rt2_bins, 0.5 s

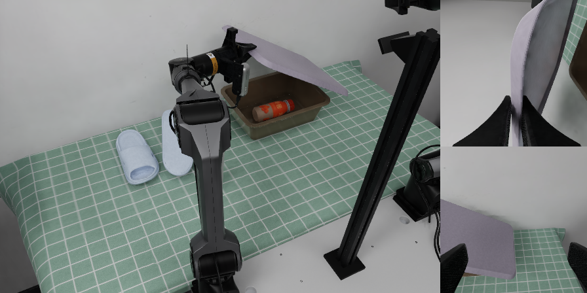R 235 -313 473, 90 -8 -42, -8 -100 0, 100. L 426 -14 317, 24 -97 -9, -4 8 -100, 8. Camera -393 477 872, 65 -32 -69, -44 -90 0

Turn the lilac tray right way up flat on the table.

0 128 128 128 128 128 128 0 109 109 129 112 187 161 255
